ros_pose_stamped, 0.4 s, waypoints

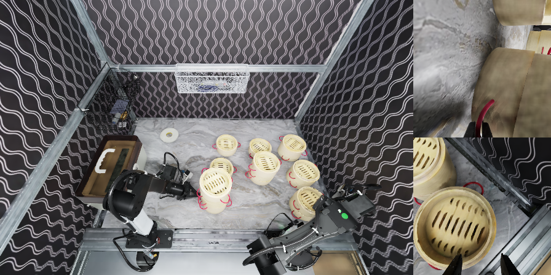R 94 -433 170, 40 -42 -82, -71 -70 1, 37. L 194 104 27, -6 -88 -48, -1 -48 88, 7. Camera -115 57 895, 62 0 -79, 0 -100 0
right_pose: {position: {x: 0.0939, y: -0.4333, z: 0.1702}, orientation: {x: 0.880, y: -0.364, z: 0.278, w: 0.122}}
right_gripper: {position: 0.0375}
left_pose: {position: {x: 0.1944, y: 0.1039, z: 0.0268}, orientation: {x: 0.859, y: -0.020, z: -0.021, w: 0.512}}
left_gripper: {position: 0.0073}

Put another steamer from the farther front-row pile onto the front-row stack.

right_pose: {position: {x: 0.0992, y: -0.4573, z: 0.1606}, orientation: {x: 0.866, y: -0.375, z: 0.301, w: 0.135}}
right_gripper: {position: 0.0401}
left_pose: {position: {x: 0.1944, y: 0.1038, z: 0.0269}, orientation: {x: 0.858, y: -0.021, z: -0.021, w: 0.512}}
left_gripper: {position: 0.0049}
